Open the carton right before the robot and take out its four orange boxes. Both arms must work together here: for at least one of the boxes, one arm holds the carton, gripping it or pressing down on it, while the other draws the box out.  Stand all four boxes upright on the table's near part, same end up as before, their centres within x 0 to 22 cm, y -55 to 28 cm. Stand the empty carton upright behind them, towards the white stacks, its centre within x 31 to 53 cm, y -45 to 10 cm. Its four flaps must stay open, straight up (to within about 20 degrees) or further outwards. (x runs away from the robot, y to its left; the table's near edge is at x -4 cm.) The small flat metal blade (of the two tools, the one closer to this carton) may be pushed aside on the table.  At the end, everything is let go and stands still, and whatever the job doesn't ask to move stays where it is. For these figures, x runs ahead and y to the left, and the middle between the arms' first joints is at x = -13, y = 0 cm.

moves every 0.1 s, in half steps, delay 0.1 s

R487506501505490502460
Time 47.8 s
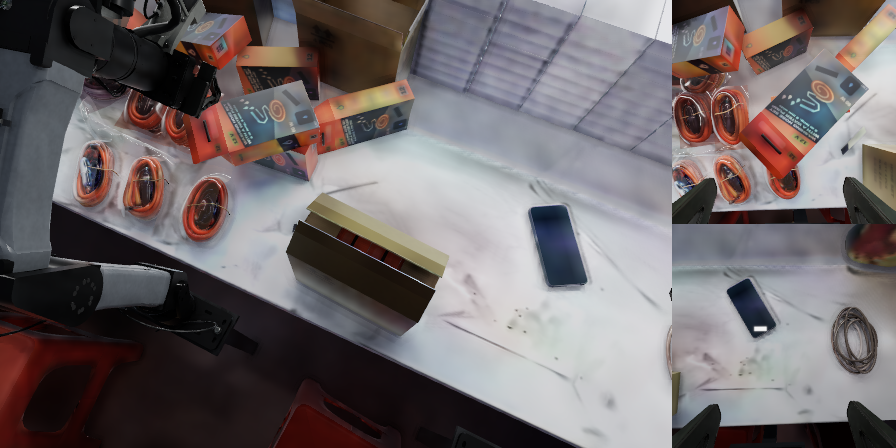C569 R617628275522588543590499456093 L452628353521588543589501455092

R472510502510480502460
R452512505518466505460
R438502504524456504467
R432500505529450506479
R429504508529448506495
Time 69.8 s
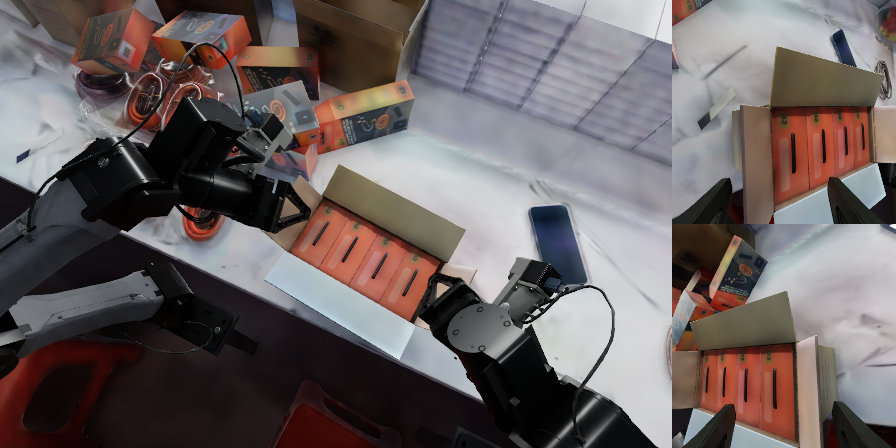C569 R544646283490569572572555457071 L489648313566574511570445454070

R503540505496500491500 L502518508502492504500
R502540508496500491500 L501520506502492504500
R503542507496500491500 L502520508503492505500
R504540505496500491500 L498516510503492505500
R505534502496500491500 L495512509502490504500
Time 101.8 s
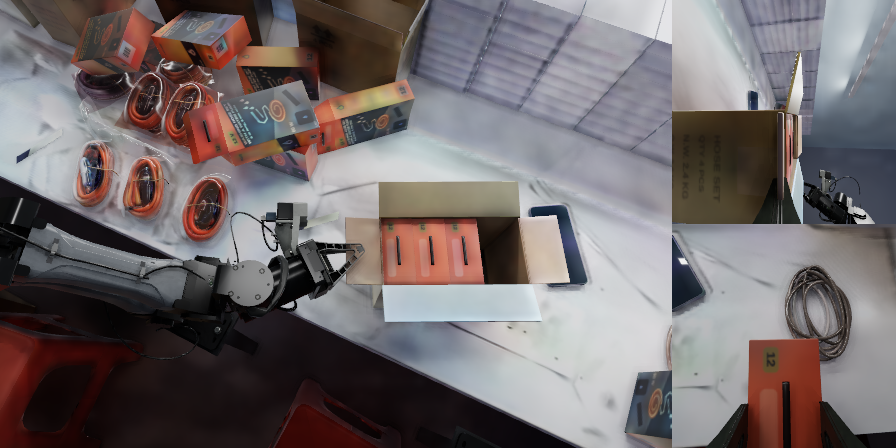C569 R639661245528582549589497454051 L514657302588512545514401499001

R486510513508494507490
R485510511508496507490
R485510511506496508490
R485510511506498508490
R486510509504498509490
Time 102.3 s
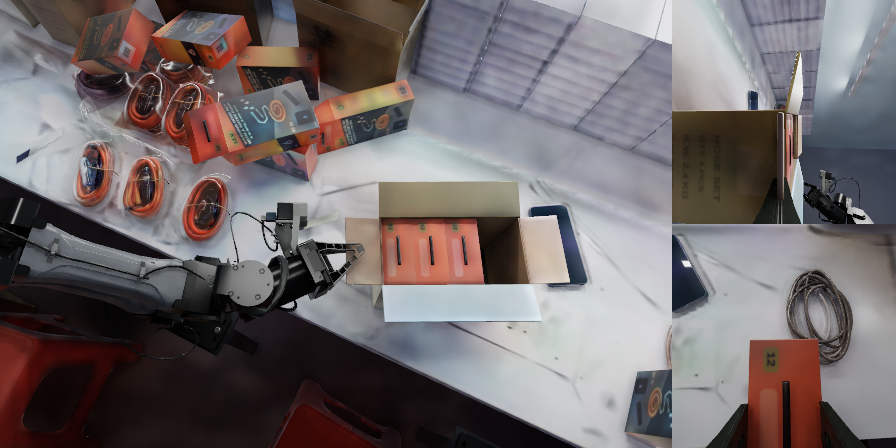C569 R638661246528581552590497456051 L514657302588512545514401499001

R489510505504500509490
R489508505504500509490
R491508504502502510490
R495508503502502508490
R497506499499504507490
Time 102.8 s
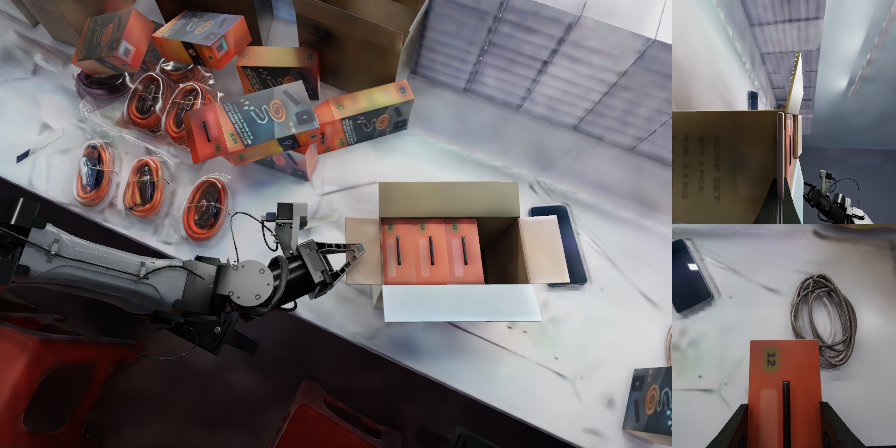C569 R638661246527580554590499457051 L514657302588512545514401499001

R497506499499504507490
R497506499498504505490
R497506499498502505490
R497506499498502505490
R497506499500502504490
R497506499500502504490
R497506499498502505490
R497506499498502505490
R497506499500502504490
R497506499500502504514
R497506499498502505511
R497506499498502505509
R508492494496500491500
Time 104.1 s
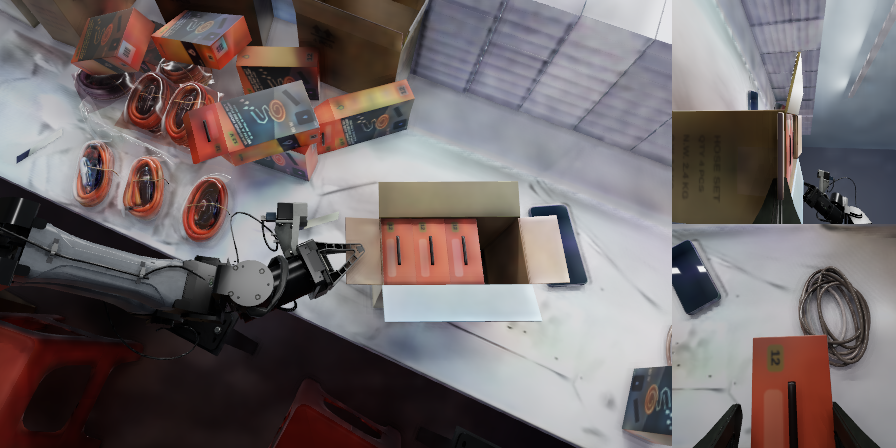C569 R636664247521581555589507456061 L514657302588512545514401499001

R510486493495498489500
R508488494495498489500
R508454494495498489500
R508422494495500489500
R499384507499498487500
R487370519500496487500
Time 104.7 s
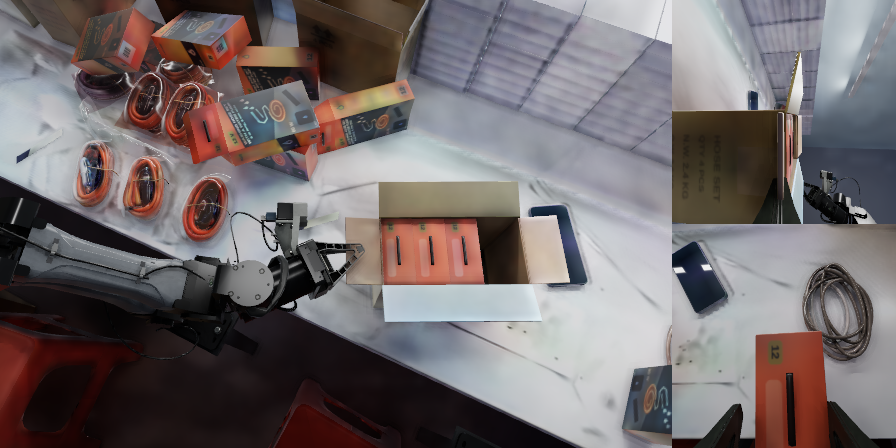C569 R634655247520582554589507456061 L514657302588512545514401499001

R467406533502496490500
R454444539503498492500
R441474540
R457486526
R456498525500508504500
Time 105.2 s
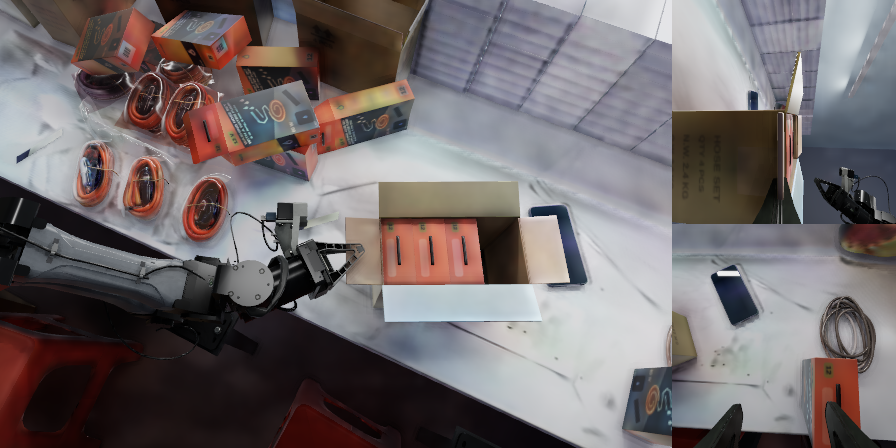C569 R623642256519580557593504463061 L514657302588512545514401499001

R454506530499508507500
R450506534501506506500
R448502535500508504500
R446502536500510504500
R462504527500512504500
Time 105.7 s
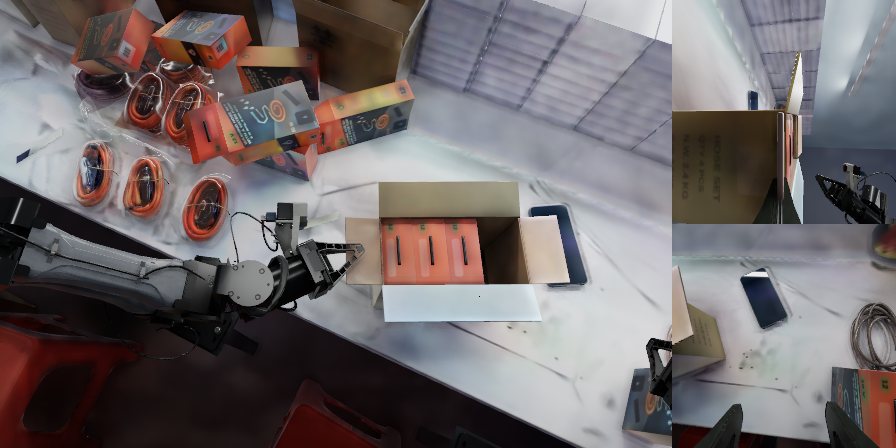C569 R609643265513580559595508469061 L514657302588512545514401499001

R465504525500516504500
R460504532500514504500
R473504523499514503500
R473504523499516503500
R466502531500514500500
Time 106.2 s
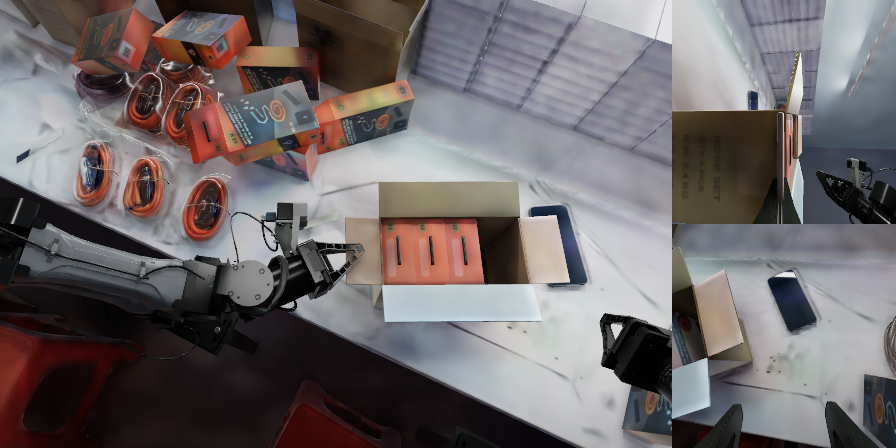C569 R598643272510580559595511469061 L514657302588512545514401499001

R474500525502512499500
R475502527502516499500
R468502535502514499500
R469502534502512499500
R471502538501514502500
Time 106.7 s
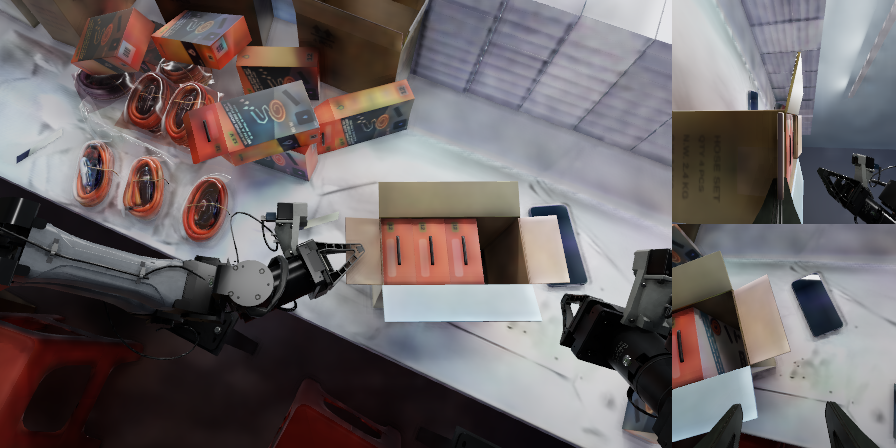C569 R585643279506579561595514473061 L514657302588512545514401499001

R465500543503514501500
R455498550504512500500
R452492553506512499500
R453488557507514501500
R452480559510514502500
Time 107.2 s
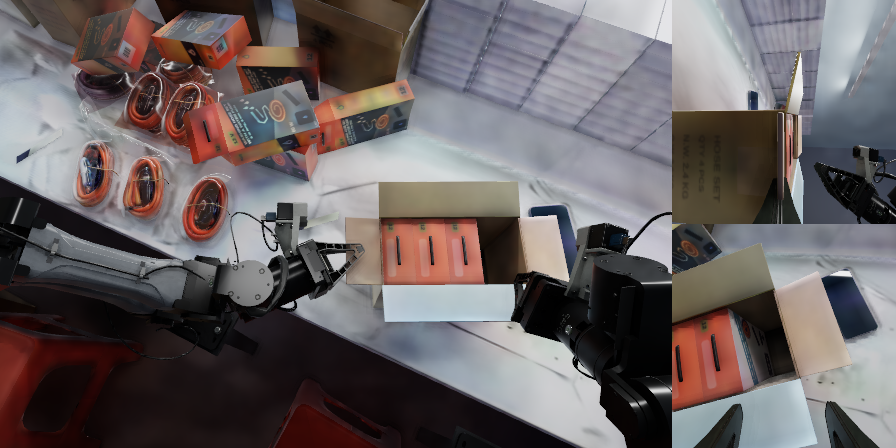C569 R571647287502581559596515475061 L514657302588512545514401499001

R472474548512514501500
R468472550513512500500
R459472554513510500500
R445474563513506500500
R464478550511508499500
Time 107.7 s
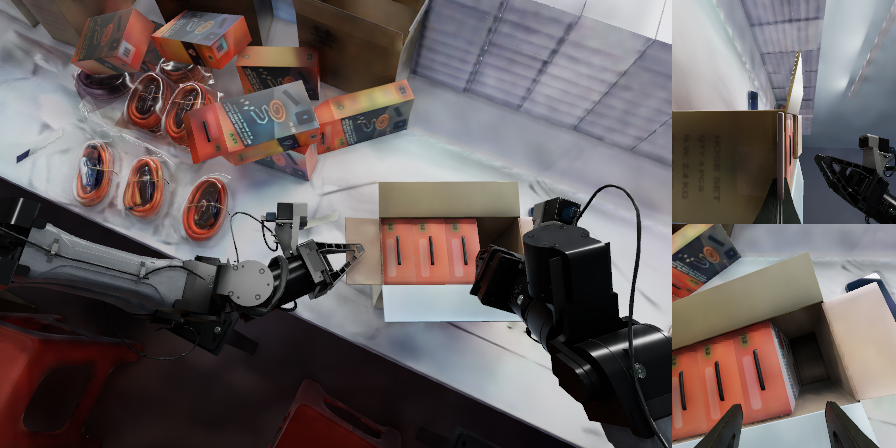C569 R559647295500580560595518476061 L514657302588512545514401499001

R467490548511508499500
R463500553513508500500
R465504549512508501500
R485522534508508498500
R501532522507508497500
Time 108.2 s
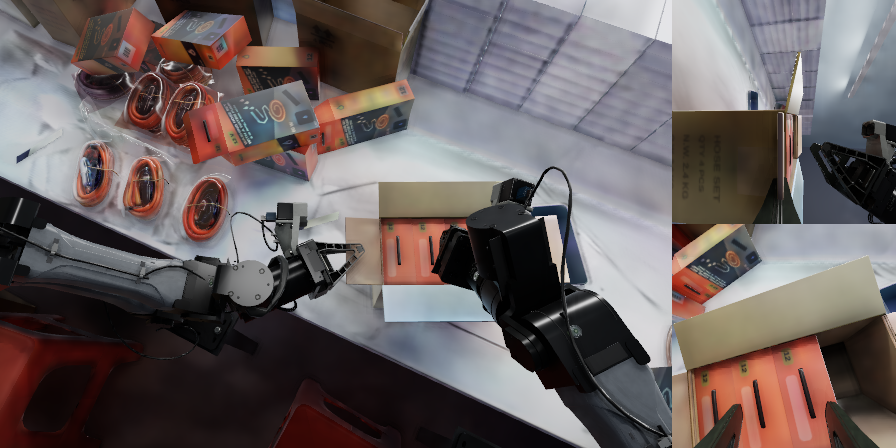C569 R550649303498577564595522477061 L514657302588512545514401499001

R509542511504508494500
R511542504501508493500
R511530506502506495500
R511524506505506496500
R511514506505506496500
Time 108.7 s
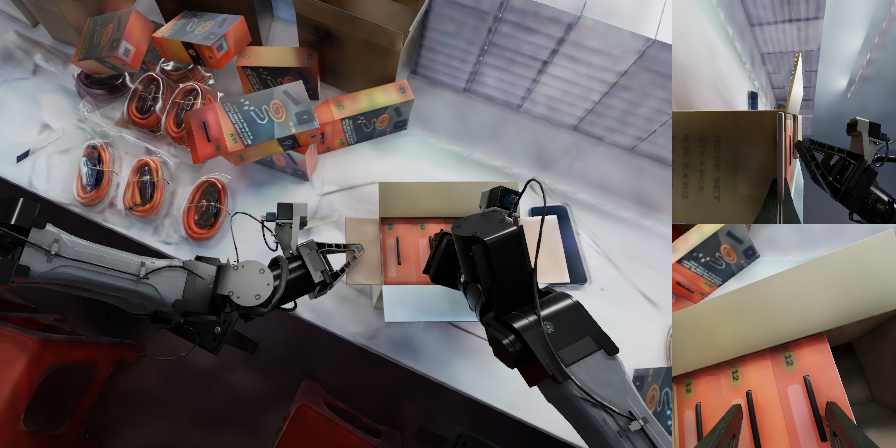C569 R550657303499577564595521476061 L514657302588512545514401499001

R512512503505506496500
R512518501502506495500
R513524500500506496500
R513530499497506495500
R512534497497504495500
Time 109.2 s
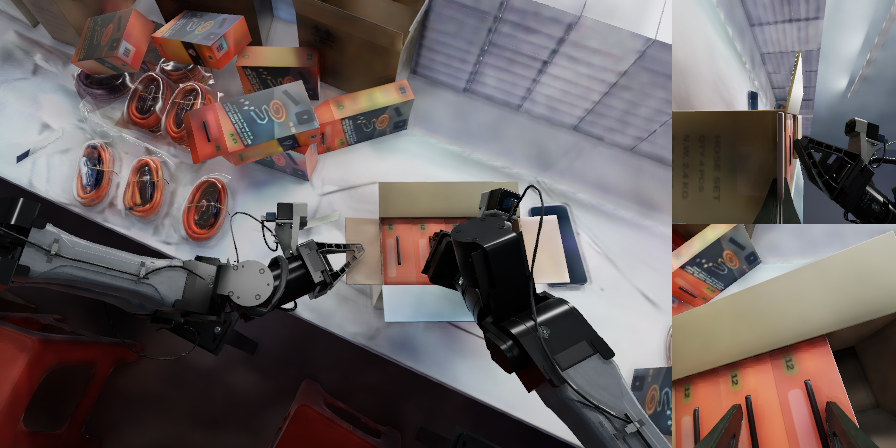C569 R550657304498574567594523477061 L514657302588512545514401499002

R512534497495504494500
R512534497493504494500
R512534497492504493500
R512534497490504493500
R512534497492504493500
R512534497492504493500
R512534497492504493500
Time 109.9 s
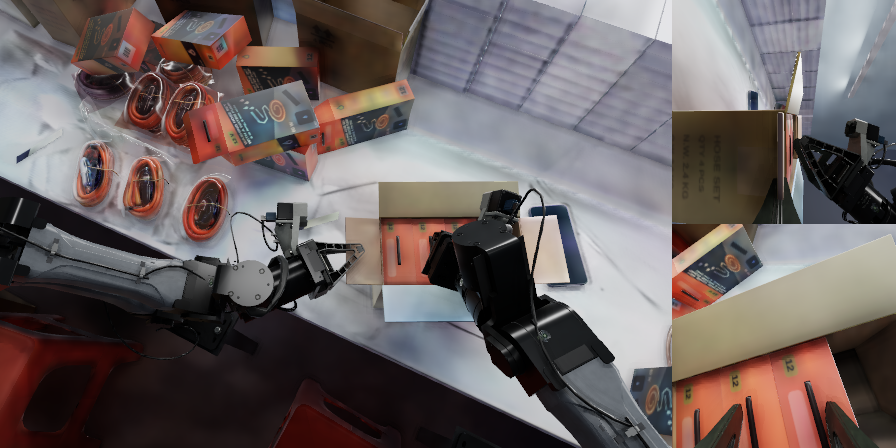C569 R550657304499573568594523477061 L514657302588512545514401499002

R511534495490504493500
R511534495491504495500
R512532497491504495500
R511534495491504495500
R512534497491504495500
R511534495490504493500
R527532496490502493486
R543532498491500495486
R547530498491498495493
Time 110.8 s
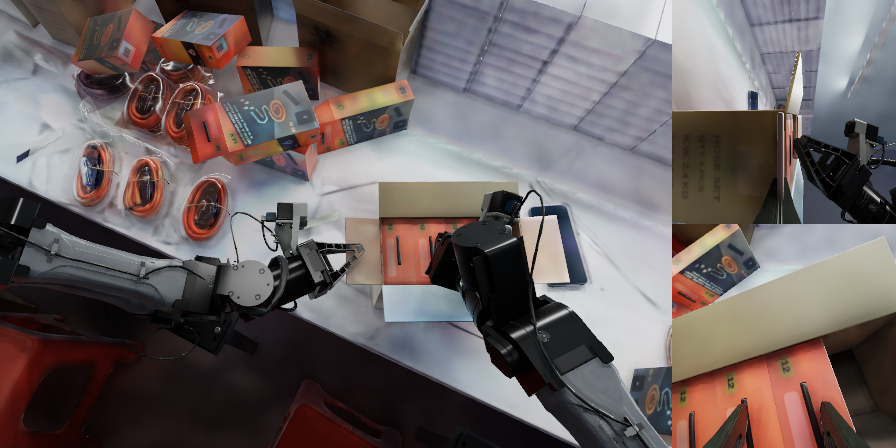C569 R552657304500573568594523476047 L514657302588512545514401499001

R550528499491496495500
R539530498490496493500
R522530496491492491500
R508530494492488488500
R505532491493478479500
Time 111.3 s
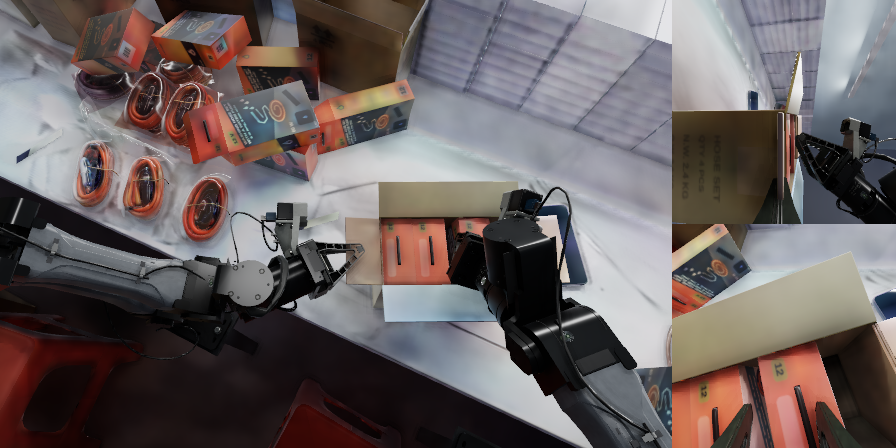C569 R557657305500573568595521478047 L514657302588512545514401499001

R504534489491470471500
R501534488490462463500
R499534487491460460500
R500532487491458458500
R502530486491456458500
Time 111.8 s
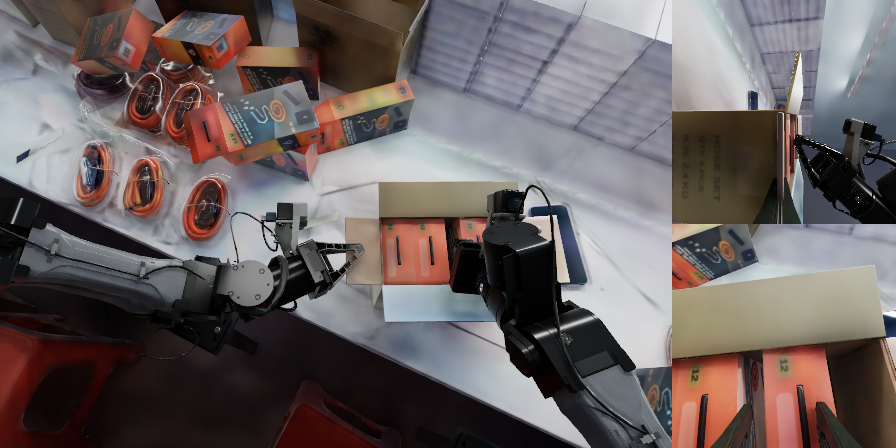C569 R557658304500573568600503497047 L514657302588512545514401499001

R501522484492456455500
R501512484492454455500
R501506484494460459500
R501496488497464466500
R501492493498476477500
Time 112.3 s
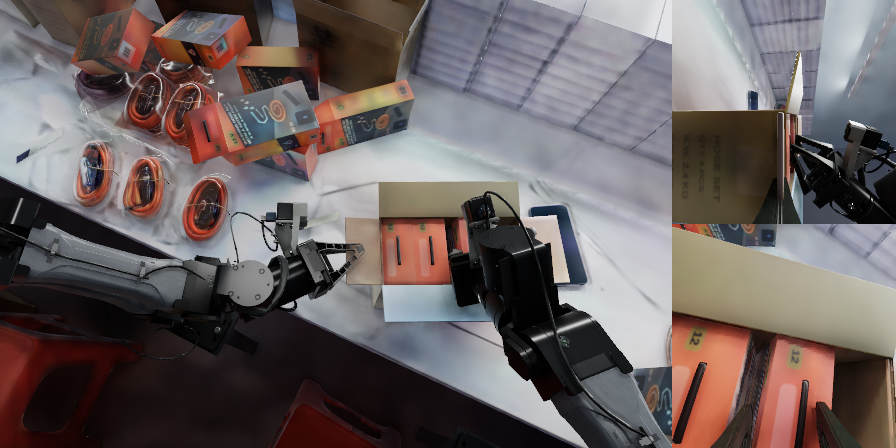C569 R557660302500575566595480522047 L514657302588512545514401499001

R503492497500484485500
R502490499500490491500
R502490499501492493500
R504490498501494493500
R504492498501496493500
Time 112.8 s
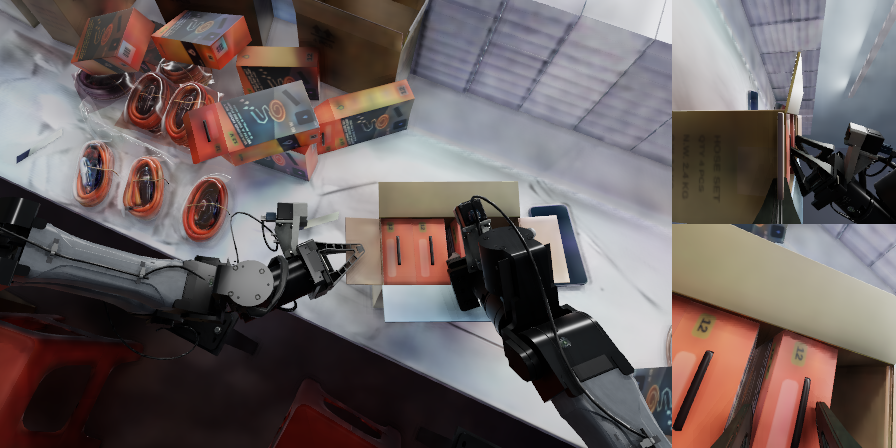C569 R556659302500576566593476527047 L514657302588512545514401499001

R504492498500496496500
R502492499
R502494499
R501494502
R501494502
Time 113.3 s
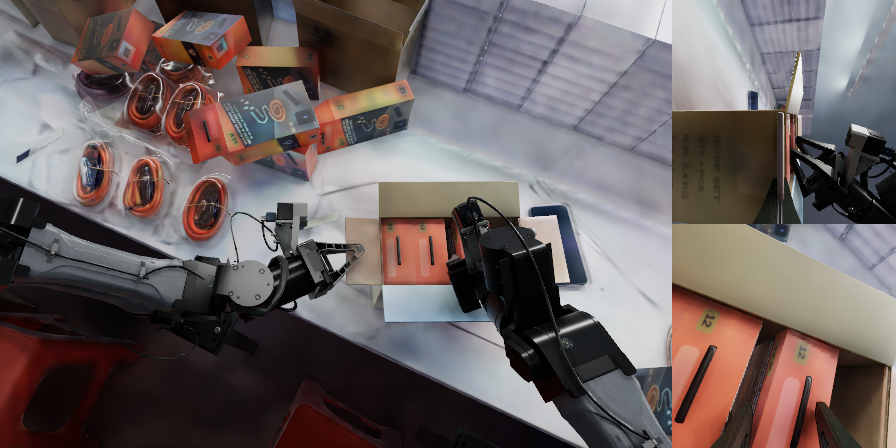C569 R556659301500576565592474530047 L514657302588512545514401499001

R502494504
R502494504
R501496502
hold
R502496499502506504525
R505496497502510508525
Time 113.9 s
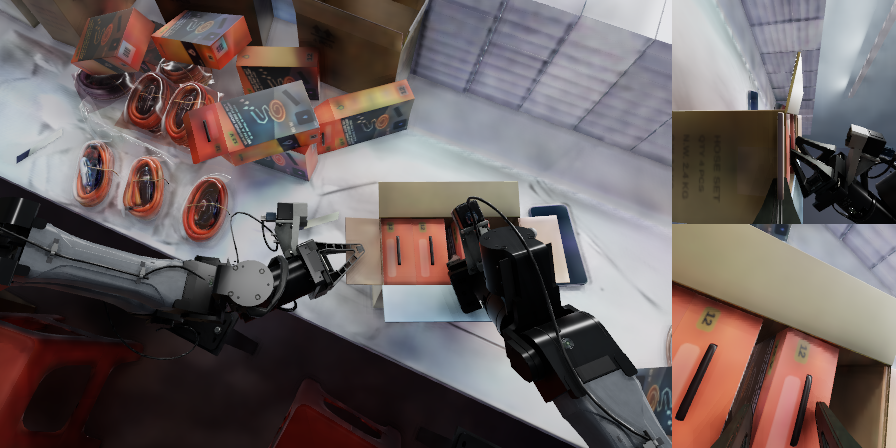C569 R557658301501576565592474529059 L514657302588512545514401499001

R507504497499512512513
R509512500495514513500
R505518502494516516500
R506522504492520517500
R504522505493516514500
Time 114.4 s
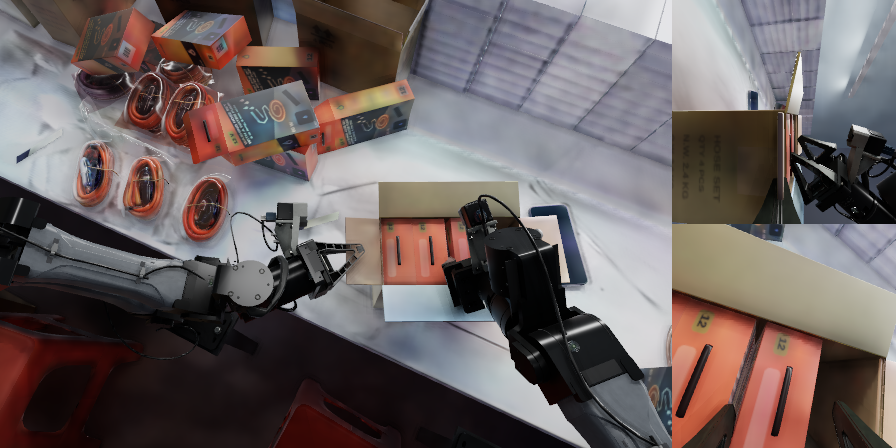C569 R557658301500577564595480524072 L514657302588512545514401499001

R505524511494524520500
R504526514493530528500
R505524515492536535500
R503520516493538536500
R500514515497528528500
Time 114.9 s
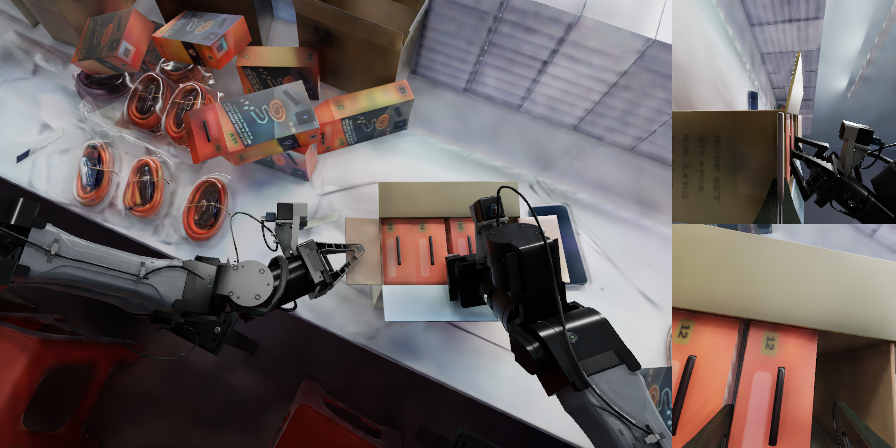C569 R559661301499579561599494510072 L514657302588512545514401499002

R500508513499520518500
R497506512501512511500
R497506512500508509500
R497506512501506506500
R497506512501506506500
